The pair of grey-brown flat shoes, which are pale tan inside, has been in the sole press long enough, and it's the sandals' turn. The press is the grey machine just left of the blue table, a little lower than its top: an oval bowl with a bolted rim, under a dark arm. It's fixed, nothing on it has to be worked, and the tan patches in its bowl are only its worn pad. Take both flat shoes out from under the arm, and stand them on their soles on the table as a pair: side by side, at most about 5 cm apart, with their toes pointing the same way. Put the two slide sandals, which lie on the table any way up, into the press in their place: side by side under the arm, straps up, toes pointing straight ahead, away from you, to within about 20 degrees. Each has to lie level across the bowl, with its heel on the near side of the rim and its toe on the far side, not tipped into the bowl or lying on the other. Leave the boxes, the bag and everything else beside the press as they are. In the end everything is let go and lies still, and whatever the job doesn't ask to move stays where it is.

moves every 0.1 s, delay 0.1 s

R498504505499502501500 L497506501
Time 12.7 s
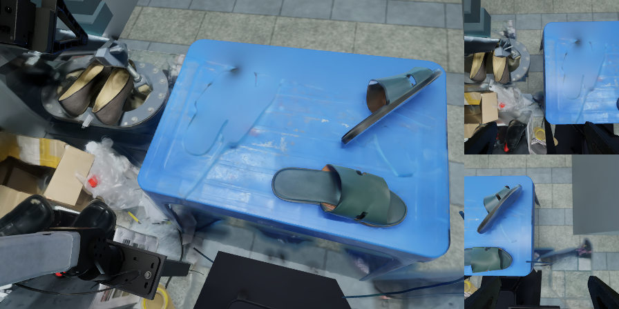C565 R598563281511588547597501476092 L429564328513587547596500472092

R495508509499503502500 L494512501502499500500
R489520522497508505500 L486527502504498499500
R485528534496513507500 L478536500507498498500
R480539544494519510500 L472548498508498498500
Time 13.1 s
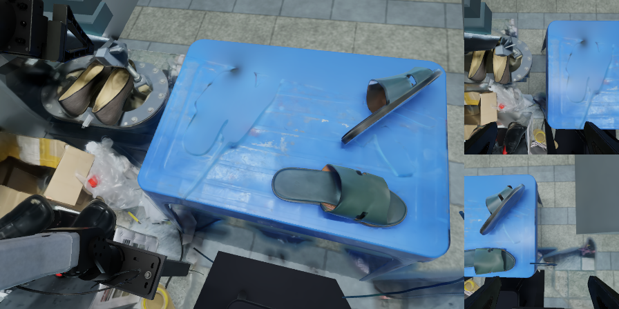C565 R595566285508589545597504474092 L426572330512587549597501476092

R478545549493524511500 L471557499509500498500
R477547552493527512500 L472563499509501497500
R477547552493528512500 L473564500509502497500
R476546553493529512500 L474563502511503497500
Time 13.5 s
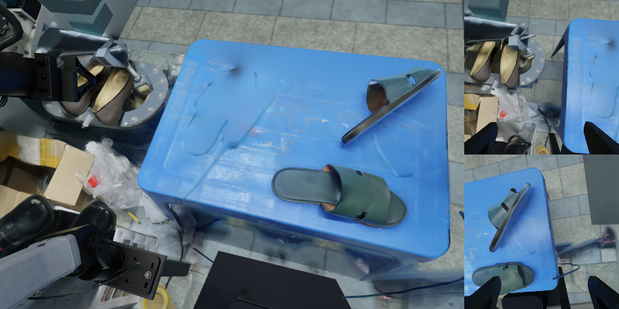C565 R587582302505594535590511458092 L413593332509581558599501483092

R475542555495528511500 L474561505513504497500
R475536560497528510500 L475560507514505496500
R475533562498528510500 L477561510514506495500
R476530558499526510500 L481560510513506494500
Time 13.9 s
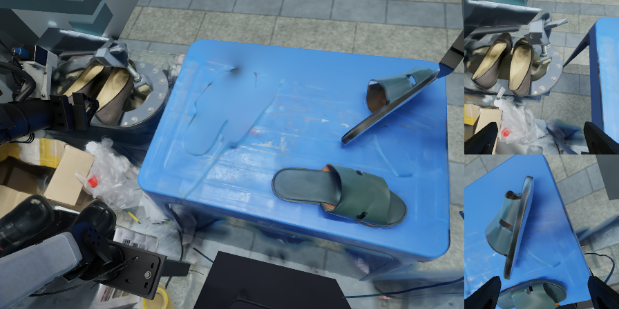C565 R578601319501598521575514436092 L400614336507569572599504487092

R476528552500524510500 L485556509512507493500
R480517539501518508500 L486552509512507493500
R484508530502514506500 L486550510513507493500
R489498519503508504500 L487548509513506493500
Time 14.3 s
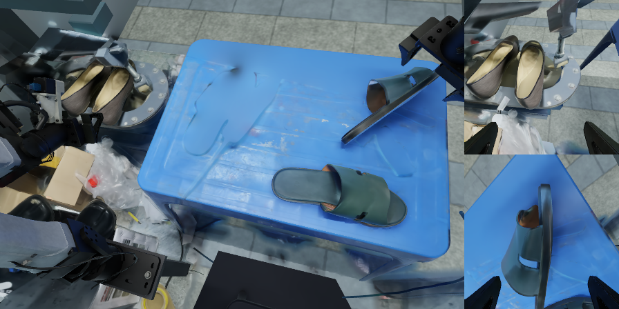C565 R573613332498599516559514420092 L390633341509556582599503487092

R492494513503505503500 L488547509512506493500
R493493509503502502500 L493536506509506493500
R493494509503501502500 L494522508508505494500
R494496508 L495503509507504497500
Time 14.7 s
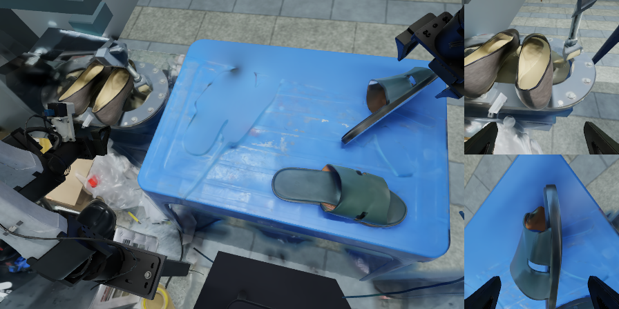C565 R572613334497598517554516418092 L386649343514547587599500485092

R494496508 L497497507505503498500
R495497506 L498494505504502499500
R496498504 L497495504504502500500
R498499502 L497496504503501499500
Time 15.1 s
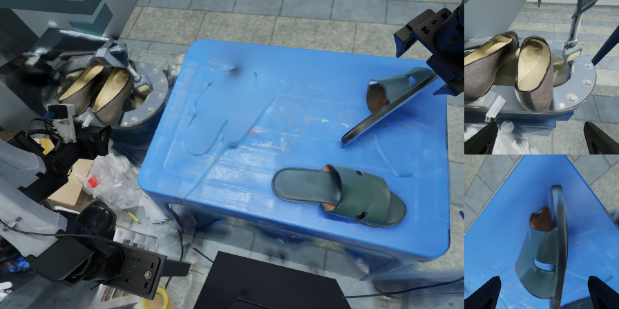C565 R571612336496598519554518418092 L386650344516544589599499483092

L497496503
L497496503
L498497502
L499499501
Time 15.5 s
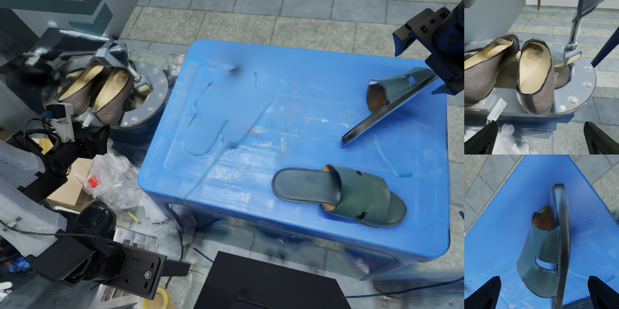C565 R571612336496598519554518418092 L385650345517542589598499482092

hold
hold
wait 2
L500502505
L500505511
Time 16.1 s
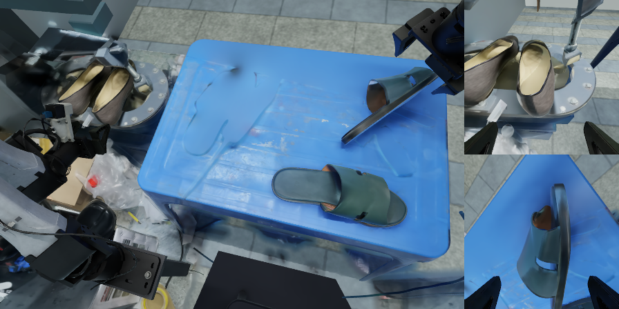C565 R571612336496598519554518418092 L385649345517541590598499482092

R499505502 L502512524499501500500
R499511503 L504519534
R497526504499500498500 L506520538
R495540502497500498500 L505520536
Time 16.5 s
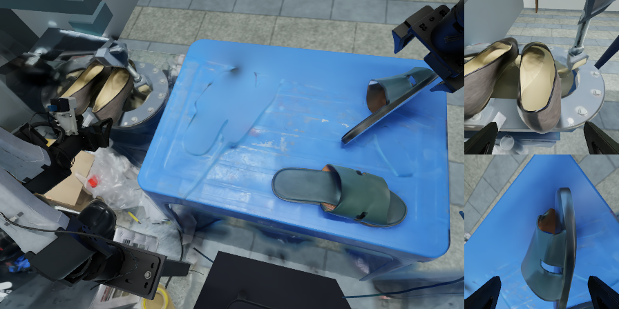C565 R571612339496597523554521418092 L385653353519540590598499480092

R495550497494500498500 L503516531498497501500
R498552495492500497500 L502514528499497501500
R501543495493501497500 L502512524499497501500
R503535494495501497500 L502511521498497501500
